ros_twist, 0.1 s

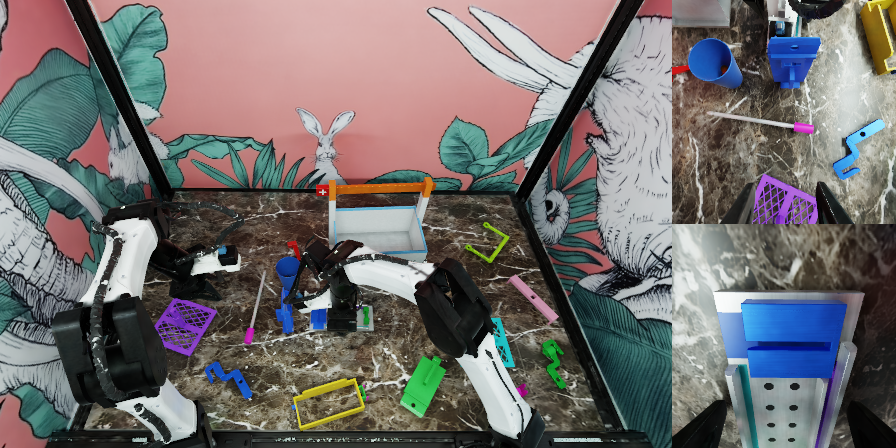R 298 20 18, 0 -1 -100, 100 -1 0, 88. L 279 290 183, 4 -50 -87, -100 -8 0, 41. Camera -136 48 887, 64 -1 -76, 0 -100 1

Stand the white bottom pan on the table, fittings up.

right_twist: {linear: {x: 0.004, y: 0.001, z: -0.002}, angular: {x: 0.00, y: 0.00, z: 0.00}}
right_gripper: {position: 0.088}
left_twist: {linear: {x: 0.000, y: 0.000, z: 0.000}, angular: {x: 0.00, y: 0.00, z: 0.00}}
left_gripper: {position: 0.041}
